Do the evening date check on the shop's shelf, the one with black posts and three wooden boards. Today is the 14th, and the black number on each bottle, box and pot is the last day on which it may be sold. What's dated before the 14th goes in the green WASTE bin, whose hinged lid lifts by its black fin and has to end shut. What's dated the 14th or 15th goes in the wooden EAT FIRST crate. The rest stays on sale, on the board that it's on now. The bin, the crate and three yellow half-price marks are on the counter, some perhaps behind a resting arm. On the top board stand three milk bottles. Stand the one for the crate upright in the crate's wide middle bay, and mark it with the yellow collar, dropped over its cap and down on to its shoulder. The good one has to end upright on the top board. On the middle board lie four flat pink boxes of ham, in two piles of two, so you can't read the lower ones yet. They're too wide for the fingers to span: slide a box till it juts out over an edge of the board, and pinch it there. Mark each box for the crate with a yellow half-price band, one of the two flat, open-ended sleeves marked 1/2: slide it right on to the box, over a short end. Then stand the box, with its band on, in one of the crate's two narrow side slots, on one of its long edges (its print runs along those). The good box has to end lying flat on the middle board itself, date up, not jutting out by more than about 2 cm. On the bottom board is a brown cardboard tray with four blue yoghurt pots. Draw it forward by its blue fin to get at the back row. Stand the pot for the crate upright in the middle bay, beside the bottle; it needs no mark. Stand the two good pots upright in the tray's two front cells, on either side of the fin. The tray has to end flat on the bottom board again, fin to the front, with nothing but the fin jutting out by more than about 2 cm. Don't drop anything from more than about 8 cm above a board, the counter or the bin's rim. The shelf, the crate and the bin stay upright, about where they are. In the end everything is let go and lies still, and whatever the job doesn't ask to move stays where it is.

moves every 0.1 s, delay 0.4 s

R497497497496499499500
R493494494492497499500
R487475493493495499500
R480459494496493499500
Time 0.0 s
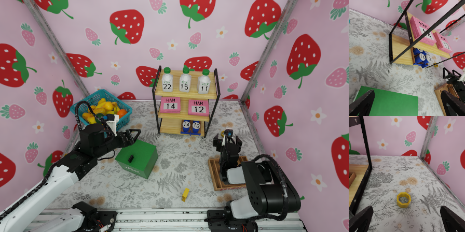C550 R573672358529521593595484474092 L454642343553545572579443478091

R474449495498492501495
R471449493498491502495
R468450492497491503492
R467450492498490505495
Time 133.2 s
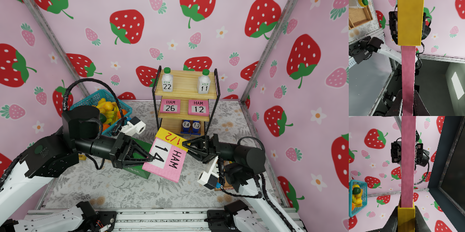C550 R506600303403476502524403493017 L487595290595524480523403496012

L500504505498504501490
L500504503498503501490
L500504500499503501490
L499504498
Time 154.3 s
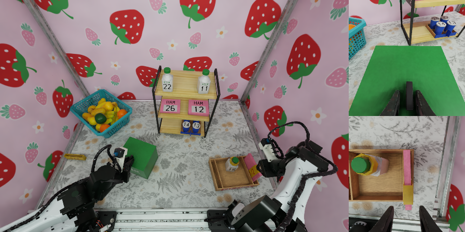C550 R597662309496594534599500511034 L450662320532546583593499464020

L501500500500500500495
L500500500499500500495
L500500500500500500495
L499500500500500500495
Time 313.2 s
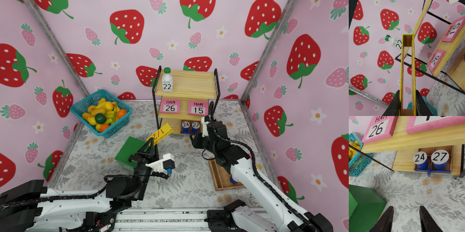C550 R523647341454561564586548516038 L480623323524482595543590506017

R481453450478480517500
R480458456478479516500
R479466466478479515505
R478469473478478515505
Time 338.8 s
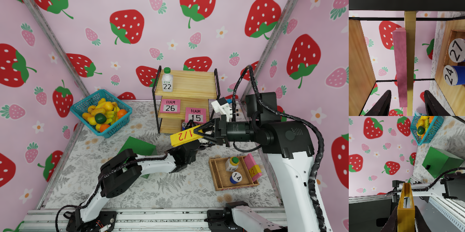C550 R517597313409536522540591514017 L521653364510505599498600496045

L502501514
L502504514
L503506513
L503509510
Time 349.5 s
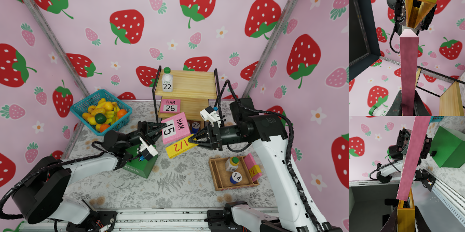C550 R513606310404530499529594515017 L494614332592465518537593492012

hold
L501500497
L501499495
L502500494
L502500495
L502501495
L503501494
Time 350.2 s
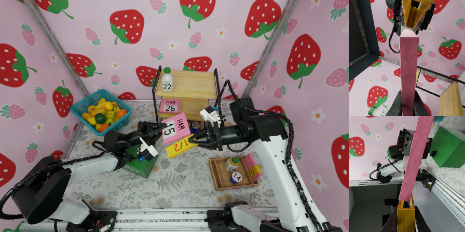C550 R513606310404530499529594515017 L494614332592465518537593492012

L503500494
L502499495
L501499496
hold
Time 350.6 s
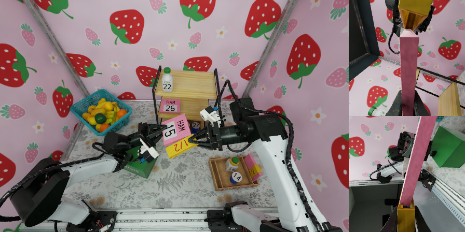C550 R513606310404530499529594515017 L495615330592465519537593491012

hold
L501499500503498501490
L502499500505497503490
L502498500507496503490
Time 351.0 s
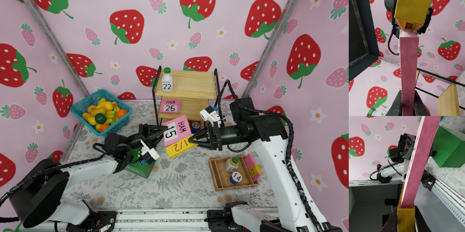C550 R513606310404530499529594515017 L496615329592465519537593491012

L502497500507497504490
L503497501507497504490
L503497501507497504490
L504496501507498503490
L504495500506498503490
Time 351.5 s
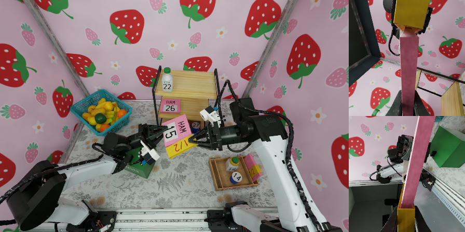C550 R513606311405530499530594515017 L495614329592466519535594498012

L504494500506499503490
L504492500506499503490
L504492501507499503490
L504491500507499503490
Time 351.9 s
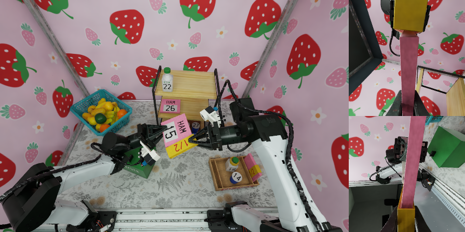C550 R513607311405530500530594515017 L495613328592467520533594505012

L504493500505500502490
L503494500503500502490
L503495501
L504495501
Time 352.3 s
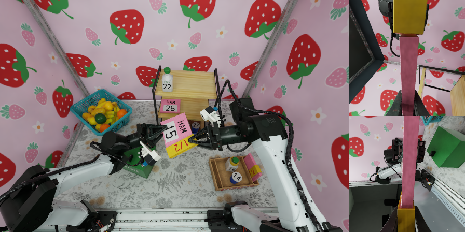C550 R513607311405530500530594515017 L495611328592468521531595511012

L504496501
L504496501
L503497501
L502497501
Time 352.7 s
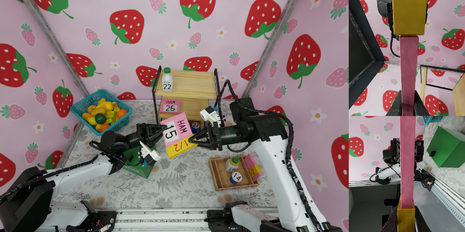C550 R513607311405530500530594515017 L495611328593468521529595513012

L502497500
L501497500500498499490
L500498500500495499490
L500499498499494499490
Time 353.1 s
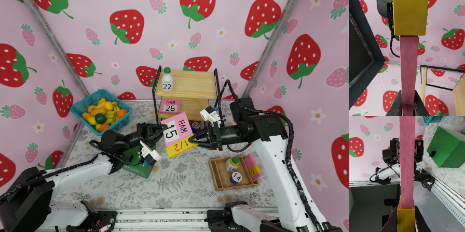C550 R513607311405530500530594515017 L495611328593469521529595514012

L499500496498492498490
L499501494498493498490
L500502492498493498490
L501502491498494498490
L501502490498495498490
L502501491499497499490
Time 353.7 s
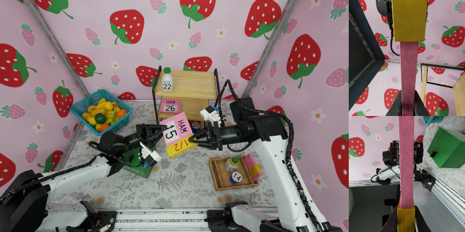C550 R513606311404530500529594515017 L495610327591469526528595515012

L503501489
L504501488500500499490
L504501487
L504501488
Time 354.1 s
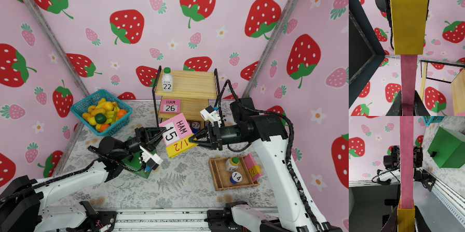C550 R513606311404529500529594515017 L494611325589468532528595514012

L504501490
L504501491501503499490
L505500491501503499490
L505500490501503499490
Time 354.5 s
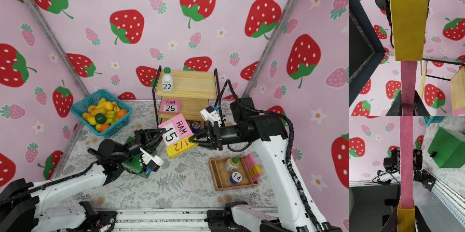C550 R513606311404529500529595515017 L494611325588468535528595515012

L505501490501504499490
L505501490501504499490
L504500490501504499490
L504500488502506500490
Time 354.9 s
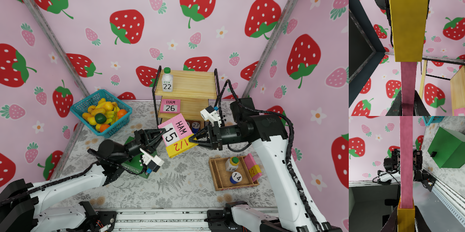C550 R513606311404529500529595515017 L494611325588468536528595515012

L504501486502508500490
L505501486502507500490
L505502487502506500490
L504502487501504500490
L505502485501504500490
L505502486501504500490
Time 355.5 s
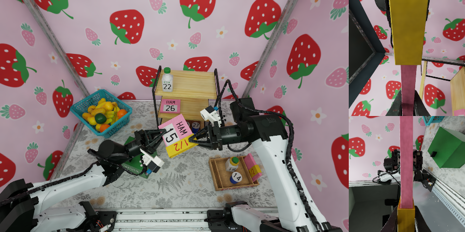C550 R513606311404529499529595515017 L494611323589468534528595515012

L504502487
L503502488
L504502487
L504502486
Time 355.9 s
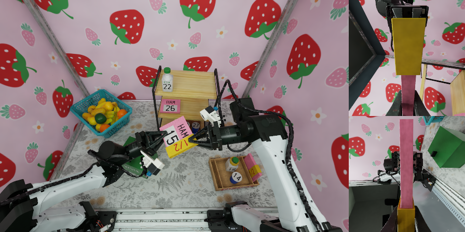C550 R513606311404529499529595515017 L496611321589468532529595514012

L504502486
L504502486501503499490
L503502489501503499490
L502501492
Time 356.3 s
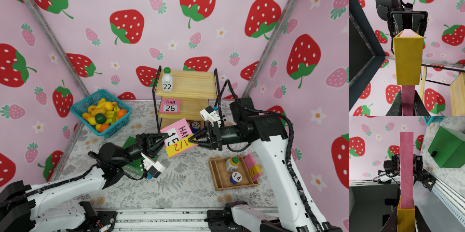C550 R513606311404529499529595515017 L496611319589468532528595515012

L502501492501503499490
L502501492501503499490
L502501493501503499490
L501501495
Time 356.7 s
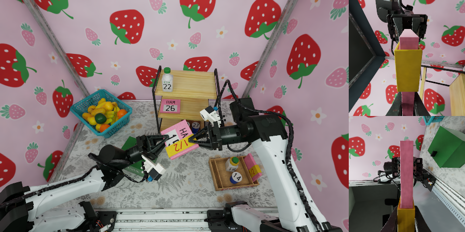C550 R513606311404529499529595515017 L497611318589468532528595514012

L500500497
hold
hold
hold
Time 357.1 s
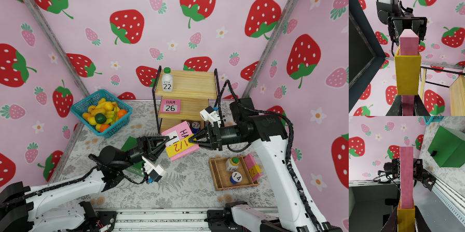C550 R513606310404529499529595515017 L497611316590468531529595514012

L499500500500500500523
L499500500500500500523
L499501501500500500518
L500503503
L500504505
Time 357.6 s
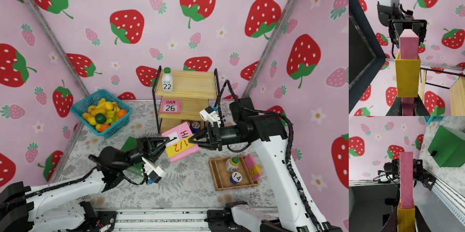C550 R513606310404530499529595515017 L497611315590467529529594514015

L500505504498498502500
L500504504498498501500
L501504504
L489508500498499501500
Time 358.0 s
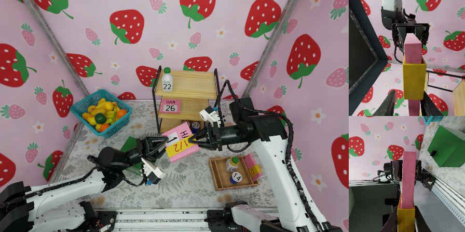C550 R513606310405530499529594515017 L497610314590466527531594516033

L477511495498501501500
L466515493496501502500
L460510492495501500500
L468506492495502500500
L470510501491499500513
L470513510487497501513
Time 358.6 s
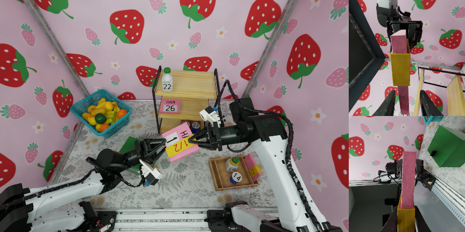C550 R513606310405530499529594515017 L493615315590469530528595513033

L469515515484495501508
R502505500502502495490 L468512516483493500511
R504512501503503490490 L467511517482492499511
R505514501503504489490 L472511515483493499506
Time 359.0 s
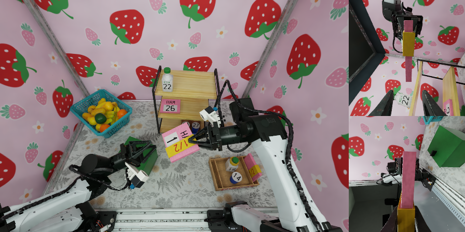C550 R513606310405530499529594515017 L479617315588470536529595509045

R506518499504504485490 L470513515482493499511
R508522497505505482490 L468516514481493499511
R507521496505504483490 L471515511483494499506
R509523497504505482490 L470517506483494499512
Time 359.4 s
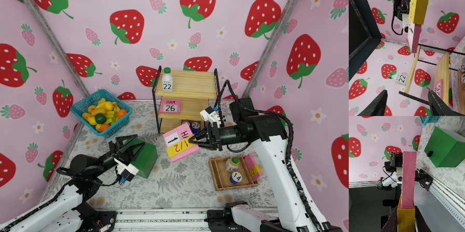C550 R513609311407535502535592515017 L467618321582474551531595500056

R511525498504506481490 L469520504483495498512
R511524499504506481490 L468520502484495498506
R512524500505506481490 L469522499483496498513
R513523501506506481490 L469523495483496498513
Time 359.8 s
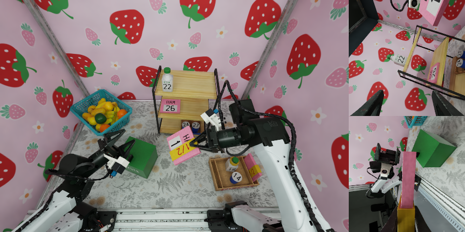C550 R515614310413549506549585518017 L456621326575480563533594490071

R513523501505506481490 L469525494483496498508
R514523502506507480490 L469527492483495497500
R515523503507507480490 L469528492482495497500
R515521504507507481490 L474525492484496497500
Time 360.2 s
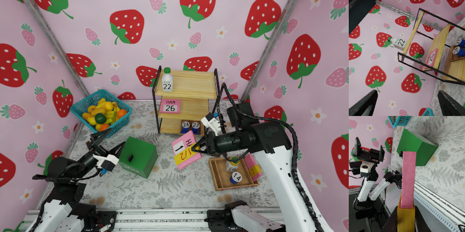C550 R517619309422562511563576519017 L444623327567485572537592485086

R516522506508508480490 L473524492484494496500
R517523507509509478490 L472522491484493494500
R515519507508508482490 L479516492487495495500
R518520508509509481490 L480512492488494494500
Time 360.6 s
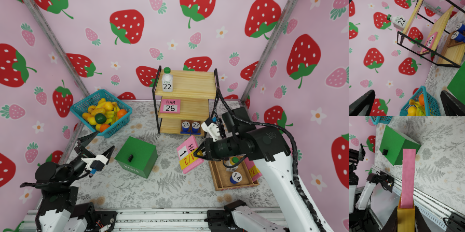C550 R521627307437576516577560520017 L429630326555494583542588478090

R519522509510510479490 L480507491489493494500
R520526506511510476490 L476498491493490496500
R522527506512511474490 L477491492496491498500
R526527508512512474490 L490490494498497500500
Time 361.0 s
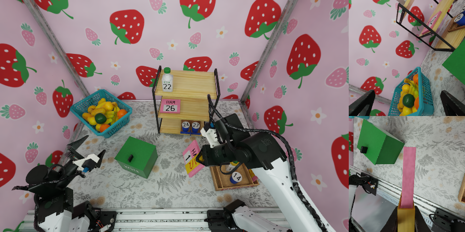C550 R524633306453585521588544520017 L419637325544504590550582472090

R528526508513512474490 L500491495
R530524509513512473490 L506493497500504501500
R530521508514511473490 L506493497501504501500
R531520508514510474490 L506492498501504501500
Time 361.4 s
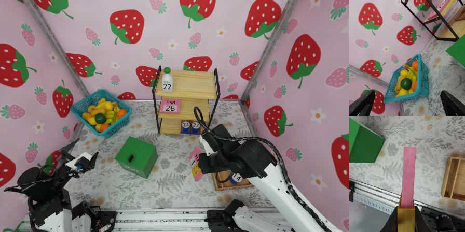C550 R528643303475593526596520521017 L408638324529509595558578475090

R532521506513509473490 L506492498501504501500
R532521506512508474490 L505493498501503501500
R530518506512506476490 L503495499
R527512507511506480490 L502499499
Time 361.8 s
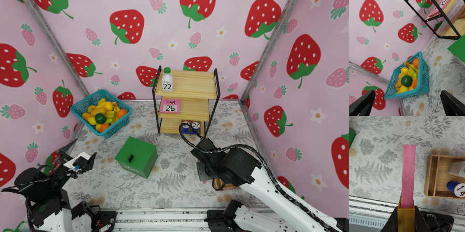C550 R533652302498594535598495518017 L409638323530509595558577474090

R522509507510504484490
R519507507509504487490
R517506506508503489490
R514505506508502491490
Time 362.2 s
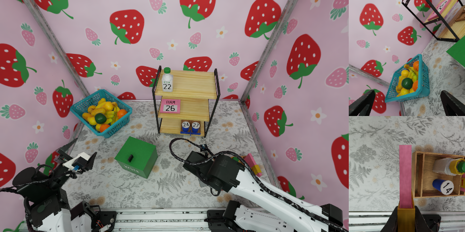C550 R538659302516591538596476515017 L410636323532509594557578473090

R512504506507501491490
R512505506507501491490
R512505506507501491490
R512503506507501492490
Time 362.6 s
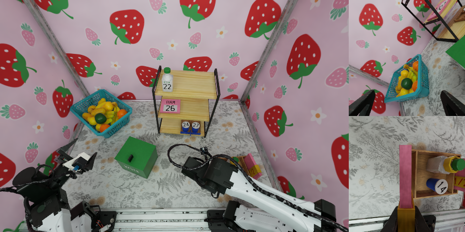C550 R542663301525588540594468513017 L410636323533509594557578473090

R510500507507501493490
R509497507507501494490
R509496507507501494490
R510496507506501494490
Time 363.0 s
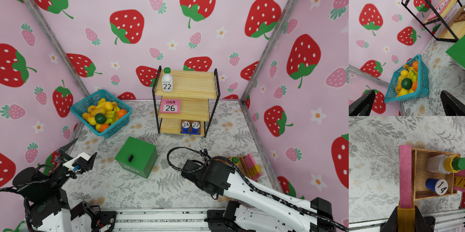C550 R543666301527587541593465513017 L410636323533509594557578473090

R510496506506501493490
R509497506506501494490
R508497504504501495490
R506498503503501497490
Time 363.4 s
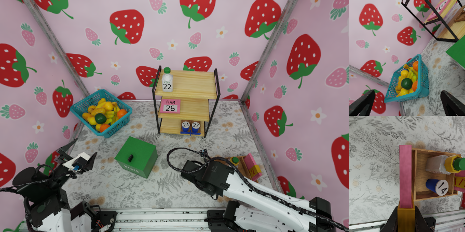C550 R543666301527587541593465513017 L410636323533509594557578473090

R503498502
R502499500
hold
hold
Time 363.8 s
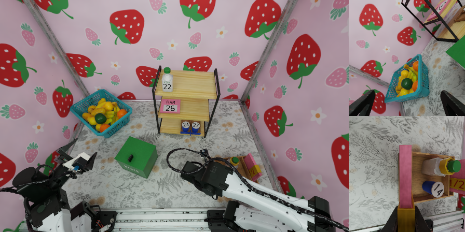C550 R544665303531583546591461510017 L410636323533509594557578473090

hold
hold
hold
hold
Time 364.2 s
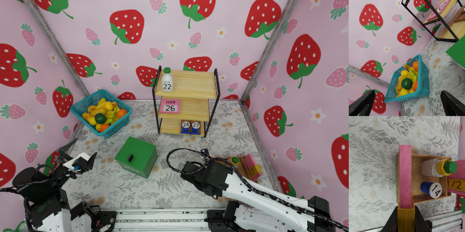C550 R545665303532583546591460509017 L410636323533509594557578473090

R499503501
R499505502500499501490
R499506503
R499507503
R499507503
R499507503
R499506502
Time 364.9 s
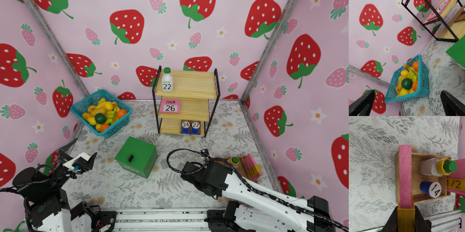C550 R545666303533583546590458509017 L410636323533509594557578473090

R497504502501500502490
R496502501
R495501501
R494501502
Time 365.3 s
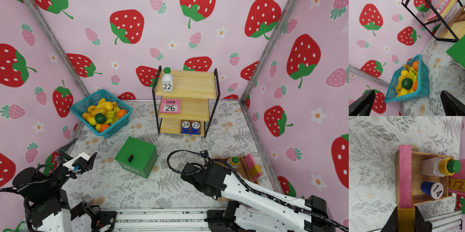C550 R546668303533583545590458510017 L410636323532509594557578473090

R493503502500500504490
R492503503500500506490
R493505503499498509490
R495508502497496512490
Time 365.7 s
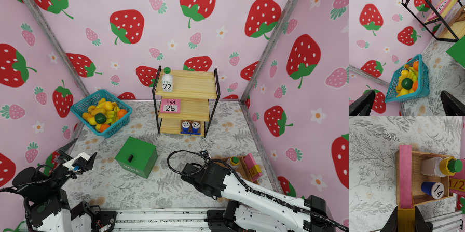C550 R545669303534583545590458510017 L410636323532509594557578473090

R497508501496496516490
R497507501495495518490
R494506501495494516490
R493505501495493514490
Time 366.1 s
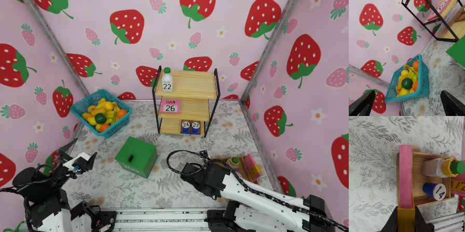C550 R545670303531583546591461510017 L410636323532509594557578473090

R493505501496493513490
R494505502496494514490
R494505501497494513490
R495505502497494511490
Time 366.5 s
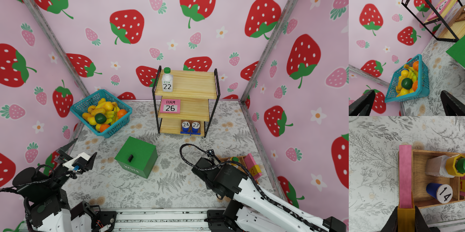C550 R548671304521588544596472510017 L410636323532509594557578473090

R495504503497495510490
R496503504498496511490
R497502505498496510490
R498502505499496510490
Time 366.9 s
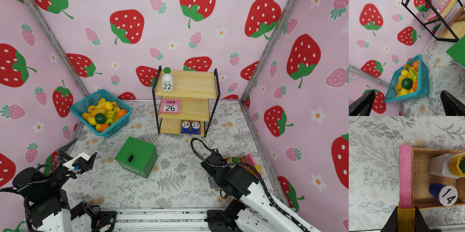C550 R550672304512591541598482511017 L410636323532509594557578473090

R498501506499496509490
R499502506499496508490
R500502507499496507490
R501502508499497506490
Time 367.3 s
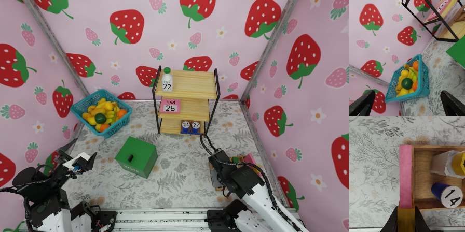C550 R552673304505593537599491509017 L410636323532509594557578473090

R501502508500497505490
R499501508501497504490
R497500507502496503490
R496499507503496502490
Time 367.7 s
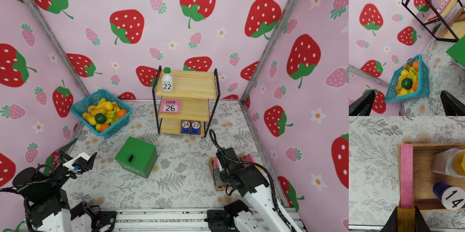C550 R554674304500594534600497508017 L410636323532509594557578473090

R496499507503497502490
R496498507503498502490
R496498507503498502490
R496498507503498502490
